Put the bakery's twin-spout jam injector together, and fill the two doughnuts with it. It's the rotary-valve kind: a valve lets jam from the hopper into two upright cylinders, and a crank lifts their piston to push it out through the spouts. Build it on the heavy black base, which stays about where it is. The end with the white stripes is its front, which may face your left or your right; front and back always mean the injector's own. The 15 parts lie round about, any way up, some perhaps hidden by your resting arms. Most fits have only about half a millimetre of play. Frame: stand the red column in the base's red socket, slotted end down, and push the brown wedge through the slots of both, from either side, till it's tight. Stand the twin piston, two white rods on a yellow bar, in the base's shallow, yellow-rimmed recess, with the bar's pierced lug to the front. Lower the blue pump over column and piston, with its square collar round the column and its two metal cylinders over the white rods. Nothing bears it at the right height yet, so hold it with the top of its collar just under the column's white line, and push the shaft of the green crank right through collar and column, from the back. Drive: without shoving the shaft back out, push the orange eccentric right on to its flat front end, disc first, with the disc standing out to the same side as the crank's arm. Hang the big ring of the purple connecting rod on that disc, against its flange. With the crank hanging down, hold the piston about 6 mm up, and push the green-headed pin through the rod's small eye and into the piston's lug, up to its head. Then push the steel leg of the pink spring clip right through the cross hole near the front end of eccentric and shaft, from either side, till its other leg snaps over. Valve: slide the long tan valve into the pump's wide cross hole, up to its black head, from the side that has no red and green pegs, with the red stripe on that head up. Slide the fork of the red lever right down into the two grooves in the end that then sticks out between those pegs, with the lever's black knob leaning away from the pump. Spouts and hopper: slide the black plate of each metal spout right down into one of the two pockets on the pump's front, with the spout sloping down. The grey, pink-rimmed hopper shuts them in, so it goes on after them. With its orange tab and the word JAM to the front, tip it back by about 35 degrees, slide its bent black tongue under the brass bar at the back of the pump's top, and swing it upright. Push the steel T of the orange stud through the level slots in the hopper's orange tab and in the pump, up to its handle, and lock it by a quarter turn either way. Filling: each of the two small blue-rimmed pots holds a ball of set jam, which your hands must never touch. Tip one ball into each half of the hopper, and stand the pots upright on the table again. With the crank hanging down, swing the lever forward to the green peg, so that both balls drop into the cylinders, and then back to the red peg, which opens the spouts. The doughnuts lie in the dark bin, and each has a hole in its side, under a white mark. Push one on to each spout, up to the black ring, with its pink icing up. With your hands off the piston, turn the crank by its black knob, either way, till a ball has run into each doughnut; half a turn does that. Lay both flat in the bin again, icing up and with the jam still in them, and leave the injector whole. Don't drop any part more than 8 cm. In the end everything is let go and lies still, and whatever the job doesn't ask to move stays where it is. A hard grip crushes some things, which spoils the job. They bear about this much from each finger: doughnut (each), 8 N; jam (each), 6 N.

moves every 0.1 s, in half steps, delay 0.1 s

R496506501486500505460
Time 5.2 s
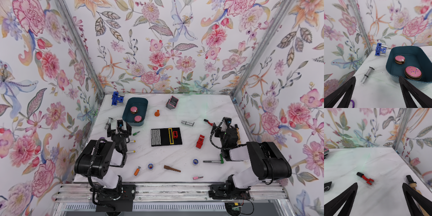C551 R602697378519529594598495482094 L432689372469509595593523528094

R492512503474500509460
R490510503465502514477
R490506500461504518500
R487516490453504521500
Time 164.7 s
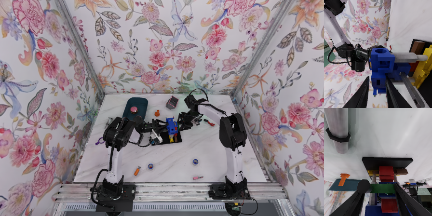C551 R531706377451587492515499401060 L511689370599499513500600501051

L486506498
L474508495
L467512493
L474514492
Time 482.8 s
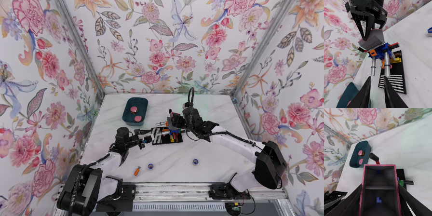C551 R523674371462563568590542511066 L488683354581523553529564428028

R487506503504504459500
R487508503504504459500
R487508503504504459500
R490508503504504459500
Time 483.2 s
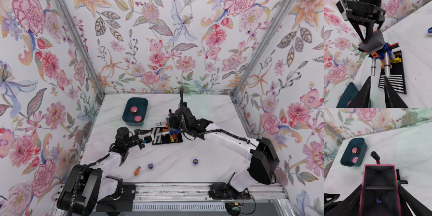C551 R521675371474568569596525512066 L488683354581523553529564428028

R490508503504504459500
R491510502506504458500
R491510502505504461500
R493510500505504461500
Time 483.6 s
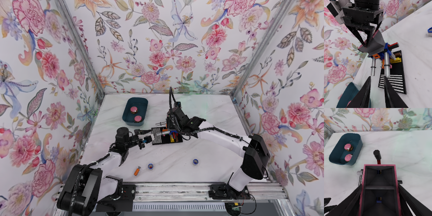C551 R519676371485570570599508513066 L488683354581523553529564428028

R496508501504504472500
R500508500504504479500
R501506502502504486500
R501506502502504489500
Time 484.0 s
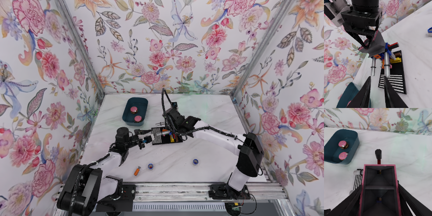C551 R518676371491570571599500512066 L488683354581523553529564428028

R498506501502502489500
R498506501503502490500
R498506501501502492500
R501504502
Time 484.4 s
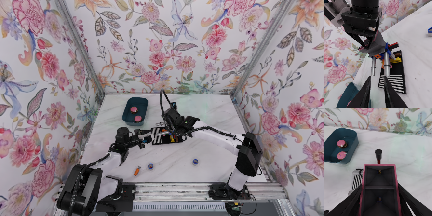C551 R518676371494570571599496512066 L488683354581523553529564428028

R501504502
R501504502
R501504502
R503504500
R503504500
R503502500500502500526
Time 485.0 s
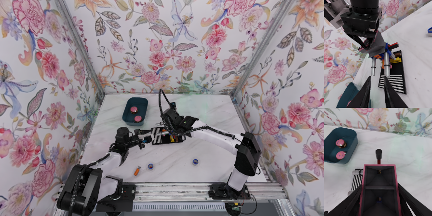C551 R518676371495570571599496512066 L488683354581523553529564428028

R502498499500500500526
R500494493500500500516
R497490487
R497482477
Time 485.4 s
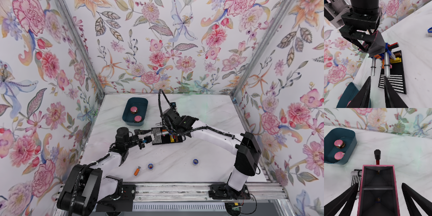C551 R518676371497569572599493511092 L488683354581523553529564428028

R498472471
R501460462499498506500
R504446456499500508500
R508448464500500510500
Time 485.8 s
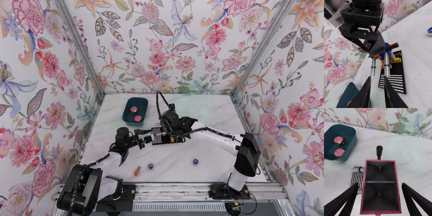C551 R518675367498571571599491512092 L488683354581523553529564428028

R507454477501500512500
R507468487502502509500
R506478491500502507500
R504480492500500507500
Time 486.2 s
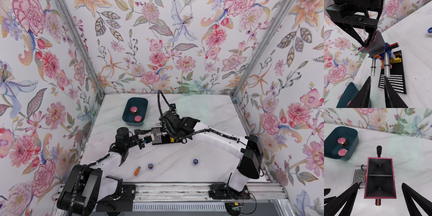C551 R518672365497570571599492512092 L488683354581523553529564428028

R501480492500500507500
R500480493500500507500
R500484493500500507500
R498490497
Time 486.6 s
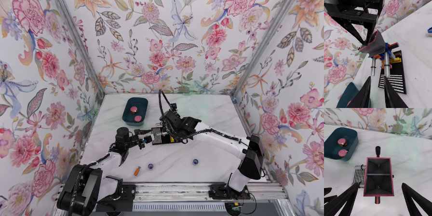C551 R519670364496569572599494511092 L488683354581523553529564428028

hold
R496504498
R497504500
R497504500
R497504500
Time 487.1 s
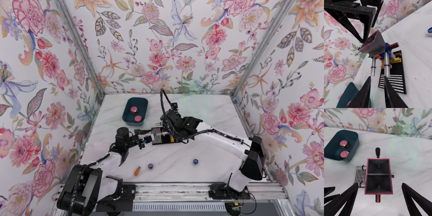C551 R519669364495569572599495511092 L488683354581523553529564428028

R497504500
hold
hold
R486494495498488497460 L475492517493490500500
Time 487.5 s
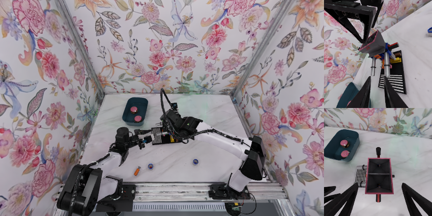C551 R518669364495570572599496511092 L488683354581523553529564428028

R474486489494478495460 L450486533486478498500
R473484488492478493463 L447482536488476497500
R465484484492470489483 L438468540486470495500
R460494480488464484491 L432466539484468495500
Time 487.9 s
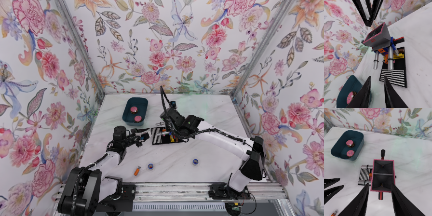C551 R515663363488570570598498520037 L482683357576527559536558427028

R465508484489468483500 L440468533485470494500
R459512483487464483500 L435468530484468492500
R455514481487458480500 L428472525481466492500
R461514485488464481500 L437474523485470494500
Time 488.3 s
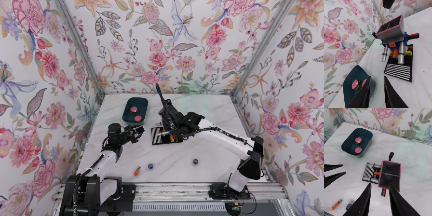C551 R509660361480573565594495535036 L471681361566531568550550429028

R455512481488460481500 L430466521485468494500
R453514478487456483500 L425468514481466492500
R459518483488462484500 L437470510485472494500
R457522483489460483500 L431466505486468491500
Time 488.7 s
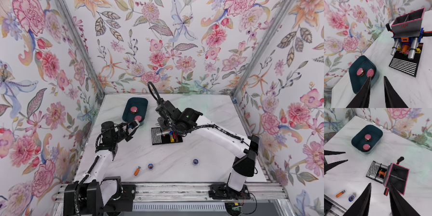C551 R502657359471576558586494551036 L460677364555534576563543435028

R453524481488454481500 L429468499483466491500
R459526486491462484500 L439472499487470493500
R456530486489458483500 L434466495487468493500
R454536482489454483500 L429466486484464489500
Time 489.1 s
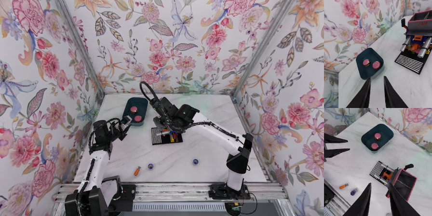C551 R496657357465580550575492566036 L451674363545538580573535442028

R460532488491462484500 L442470489488470491500
R460542488491460484500 L438466482488468491500
R459548486491454482500 L435468474486466488500
R451554485492448483500 L424462463483458485500
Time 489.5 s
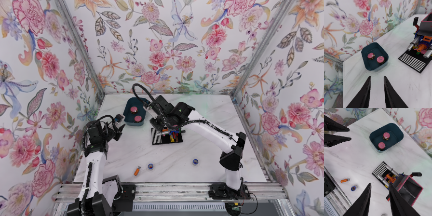C551 R490658356460582541562491578036 L441672361533543584584527453028

R448562484491444482500 L422458457483454485500
R453570481491442482500 L433462448484454482500
R454572480489440483500 L438468442481454482500
R458578474489440483500 L445472434481454479500
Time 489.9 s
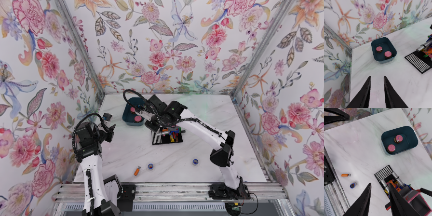C551 R482664354456585528539490591036 L430666354516547587595518473028

R460578470491440484500 L449472430483454481500
R465582467491440484500 L459476426484454479500
R471584465492438486500 L466478423484454479500
R470584460492438486500 L476478423485456481500
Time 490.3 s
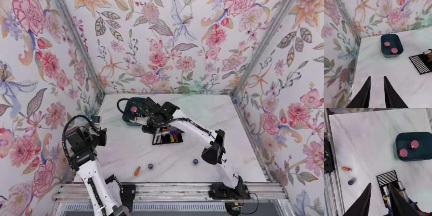C551 R476672351455588515513491599036 L422662343500552585600507496028

R472586456492438489500 L481480426487458480500
R472584451492438489500 L493488448489472486500
R476586443490436490500 L499494468493484490500
R480584440490436493500 L503494485498494497500
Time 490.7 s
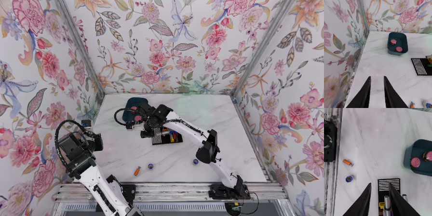C551 R472681346457590501486492599036 L420661335490558581599499512028

R483584438490436493500 L501490492
R486584435490438493500 L499486496
R491588432487438493500 L499484496
R494588429487438493500 L498484497
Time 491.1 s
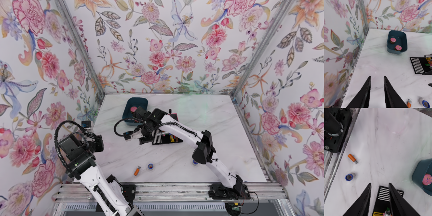C551 R469689339459591489459493591036 L420661334491558581599498513028

R499584426485438494500 L498486497
R503580425485438497500 L496492498
R506578422485440497500
R508568438486454495500
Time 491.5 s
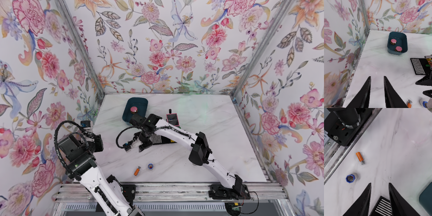C551 R468696330463590477436494577036 L420659334489557581599499514028

R511566442485458494500
R513564447484462495500
R516562448484464495500
R518558451484470492500
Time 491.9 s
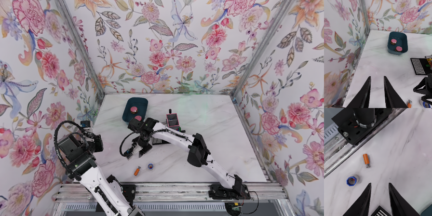C551 R467700325466589470424493564036 L420659334489557581599499514028

R518554454484474492500
R517552457484476492500
R518552458483478491500
R520554460484480489500
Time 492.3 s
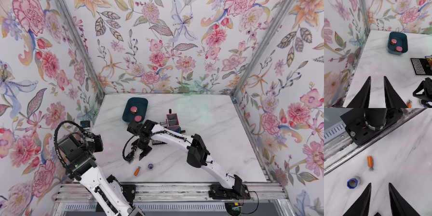C551 R467702321468588466418492556036 L420659334489557581599499514028

R521554459484482489500
R521550459484482489500
R521544464484486489500
R515534473487490493500
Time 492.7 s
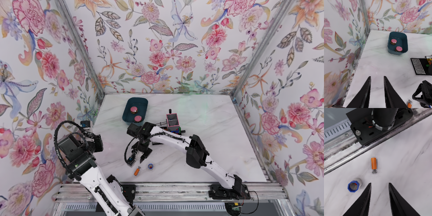C551 R468704319471588463414493551036 L420659334489557581599499514028

R516534478486492491500
R516534478486494491500
R516534478487494490500
R517536479486496488500
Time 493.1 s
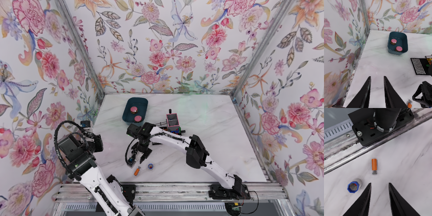C551 R468704318471588462413493549036 L420659334489557581599499514028

R517534482487496490500
R513524485491498492500
R508510491495498496500
R505498496
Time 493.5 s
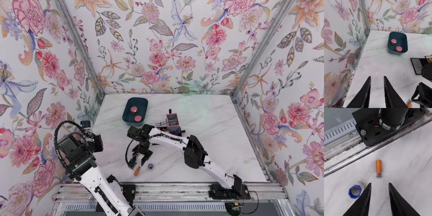C551 R470709316476587457412500548036 L420659334489557581599499514028

R500496500
hold
R498494501
R498494501
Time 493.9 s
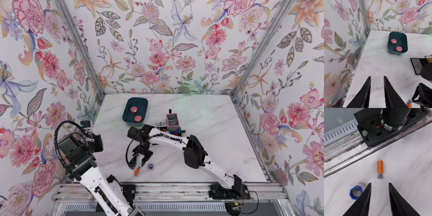C551 R470709315476587456412500548036 L420659334489557581599499514028

R498494501
R498496501
R498496501
R498496501
R498496501
R514472515497512500500 L516516505492506493508
R529448525496522501500 L533530510487512487508
R537428532494528502500 L543542513484514482505
R537402542496536508500 L546554510477512480500
R536392548497538512500 L546562505473510478500
